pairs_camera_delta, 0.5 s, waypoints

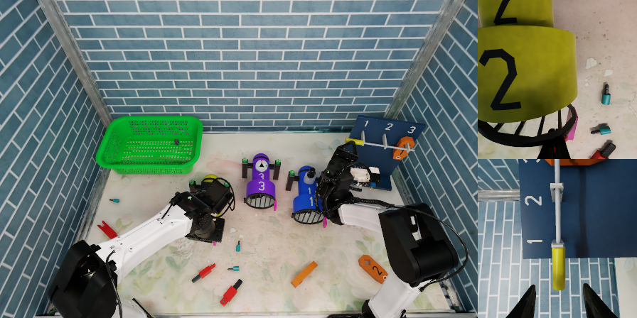R 349 -30 884, 54 -65 53, 0 63 78, 48. L -89 224 833, 4 44 90, 99 12 -10, 0. Camera 886, 0 -63 -78

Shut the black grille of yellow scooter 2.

R: position x=+0 y=+0 z=+0 rotation rx=+0.1 ry=+0.0 rz=+0.0 grip=-1 | L: position x=+5 y=-21 z=+12 rotation rx=+1.4 ry=-0.6 rz=-0.6
